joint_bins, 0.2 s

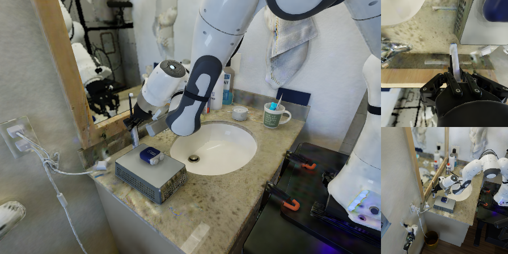R joints 38 44 -26 -113 -13 194 36, 723 194 113, 66 4 -75, -5 100 1, 30. Camera 116 584 516, 54 -67 -51, -78 -63 -1

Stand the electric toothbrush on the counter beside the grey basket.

128 128 128 128 128 128 128 0
